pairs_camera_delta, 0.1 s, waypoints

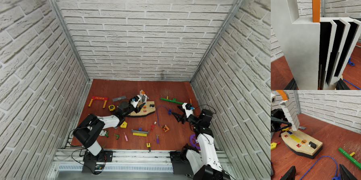R 295 147 785, -67 -41 61, 73 -52 45, 70. L 47 88 855, 75 -44 50, 65 65 -41, 60. Camera 915, 2 -62 -79

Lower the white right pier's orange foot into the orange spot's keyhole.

R: position x=+9 y=+2 z=+2 rotation rx=+1.6 ry=+2.6 rz=+2.5 grip=-1 | L: position x=-18 y=+14 z=+21 rotation rx=-8.7 ry=-18.5 rz=-21.7 grip=-41
